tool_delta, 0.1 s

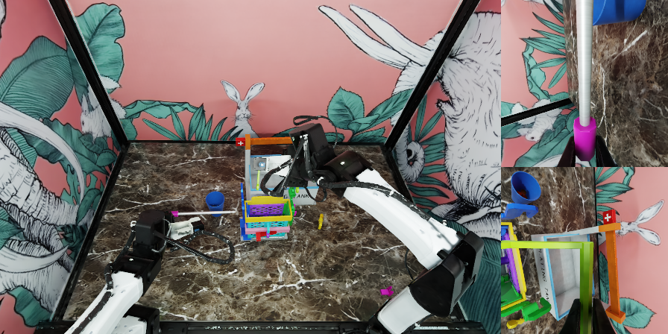R 94 590 507, -35 67 66, 7 -68 73, 10. L -236 740 432, -5 49 87, 2 87 -49, 16. Camera 887, 1 76 64, 100 -1 0

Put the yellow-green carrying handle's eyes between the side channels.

R510483521503497495490 L500500500500500500486
